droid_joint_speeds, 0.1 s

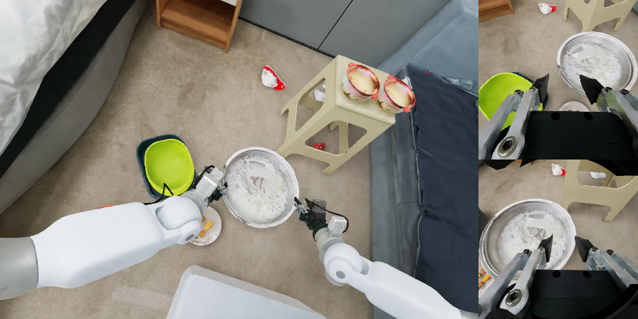R joints -4 49 -73 104 89 -2 50, 518 -72 227, 71 20 -68, 27 -96 1, 44. L joints 10 -14 64 -116 -81 8 -27, 465 255 273, 68 -22 -70, -30 -95 0, 60. Camera 194 302 1025, 43 -11 -90, 29 -92 26

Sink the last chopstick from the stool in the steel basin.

[-0.07, -0.63, 0.19, 0.38, -0.12, -0.26, -0.21, 0.43, 0.00, 0.00, 0.00, 0.00, 0.00, 0.00, 0.00, 0.41]
